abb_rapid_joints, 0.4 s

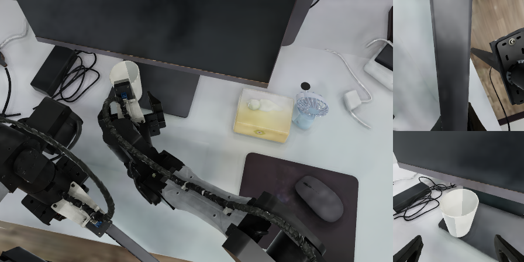R joints 62 142 103 19 33 13, 393 223 110, 85 43 -30, 44 -90 -2, 89. L joints -15 67 58 -82 10 100, 148 242 157, -7 -16 -98, -91 42 -1, 20. Camera 58 4 811, 39 8 -92, 20 -98 0
T_ROB_R: MoveAbsJ [61.6,142.0,102.6,18.5,33.2,12.7], vmax, fine, tool0;
T_ROB_R: g_MoveTo 89.1;
T_ROB_L: MoveAbsJ [-14.7,66.6,57.7,-82.4,10.0,100.3], vmax, fine, tool0;
T_ROB_L: g_MoveTo 20.4;

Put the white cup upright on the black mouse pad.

T_ROB_R: MoveAbsJ [62.2,144.5,105.9,15.1,35.5,13.4], vmax, fine, tool0;
T_ROB_R: g_MoveTo 88.6;
T_ROB_L: g_MoveTo 8.1;
